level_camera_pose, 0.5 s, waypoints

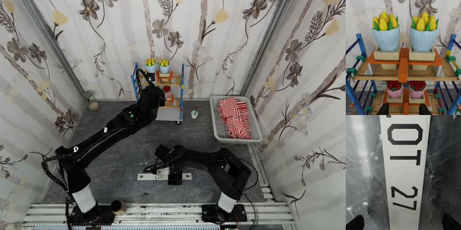R 10 866 295, 0 100 0, -1 0 100, 79. L -83 501 564, 4 20 98, 100 0 -4, 33. Camera 891, 0 77 63, 100 0 0
R502716324500600500499500600079 L479625391504520598600500496033

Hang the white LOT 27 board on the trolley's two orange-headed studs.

R502720324498600502499498600080
